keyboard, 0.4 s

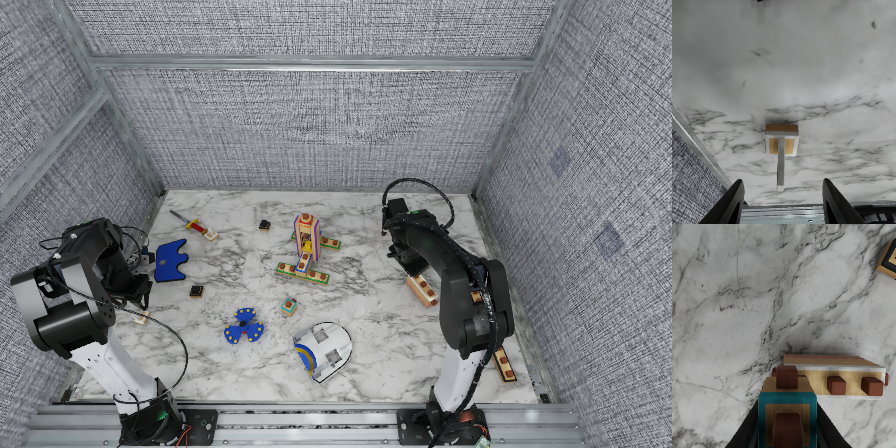R 220 780 498, 32 93 19, 52 0 -85, 31. L -520 803 393, -3 98 -20, 99 0 -14, 56. Camera 869, 0 77 64, 100 -1 0

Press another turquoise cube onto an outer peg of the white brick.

R> f6 s1 x31
